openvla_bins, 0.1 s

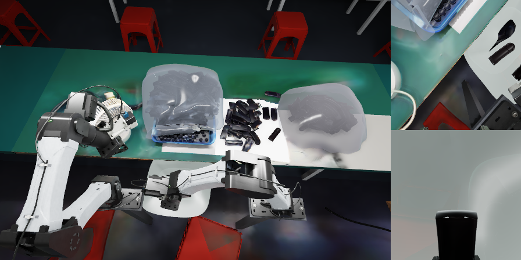R -104 280 846, -20 45 87, 19 -85 49, 25. L -247 48 695, 30 24 92, 62 69 -38, 41. Camera 842, 2 -50 -87

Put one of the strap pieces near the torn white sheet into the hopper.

128 128 128 128 128 127 57 128 128 128 128 128 128 114
